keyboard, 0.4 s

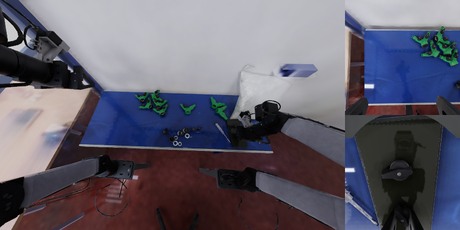R 359 539 129, 0 100 5, 100 0 -8, 19. L -336 249 250, 3 89 46, 100 -1 -5, 92. Camera 562, -1 90 44, 100 2 0

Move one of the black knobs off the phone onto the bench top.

R> d37 r37 w15 x19
